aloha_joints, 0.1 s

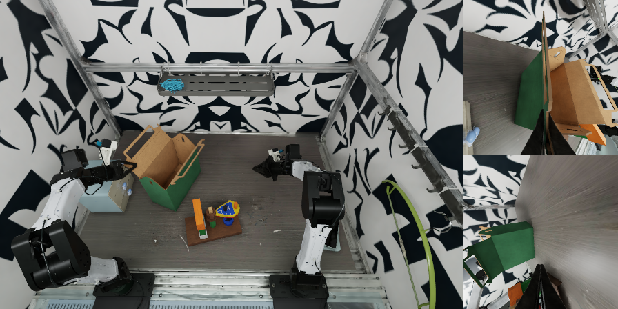R joints -1 116 73 -16 -56 36, 446 -174 103, 30 82 -49, -18 -45 -87, 0. L joints 22 82 62 -34 56 7, 364 309 232, 63 -62 -46, -31 -75 59, 2. Camera -114 -63 914, 62 0 -78, 1 -100 1
[0.391, 1.423, 1.089, -0.588, 0.971, 0.118, 0.03, -0.024, 2.024, 1.276, -0.282, -0.970, 0.636, 0.00]

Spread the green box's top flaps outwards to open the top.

[0.441, 1.475, 1.126, -0.688, 1.066, 0.173, 0.00, -0.024, 2.024, 1.276, -0.282, -0.970, 0.636, 0.00]
